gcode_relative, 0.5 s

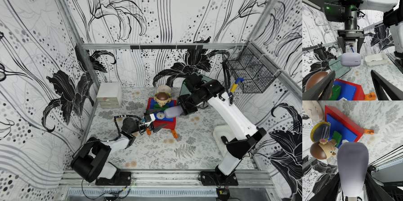R 291 -75 297, 17 38 -91, -88 -35 -32, 55. L 254 26 278, 28 -94 18, -89 -32 -32, 79. Camera -137 80 901, 63 1 -77, 0 -100 -1

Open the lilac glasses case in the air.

T1 G91 G1 X0.0 Y0.0 Z0.0 A0.0 B0.0 C0.0 S40.5
T2 G91 G1 X8.1 Y-24.2 Z3.3 A0.4 B-0.4 C0.1 S79.9
